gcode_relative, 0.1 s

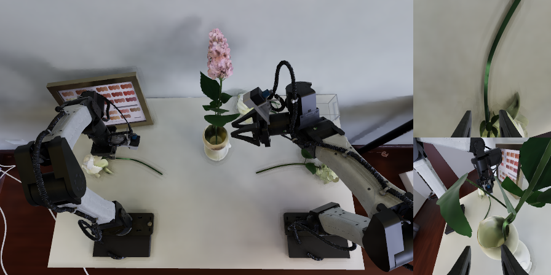R 246 -52 234, -1 96 -27, 89 -12 -45, 35. L 235 362 44, -24 0 -97, -97 -4 24, 31. Camera -4 -2 910, 32 4 -95, 0 -100 -4

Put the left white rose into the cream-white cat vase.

T1 G91 G1 X0.0 Y0.0 Z0.0 A0.0 B0.0 C0.0 S36.1
T2 G91 G1 X-1.0 Y-0.3 Z0.3 A0.1 B-0.2 C-0.1 S32.2
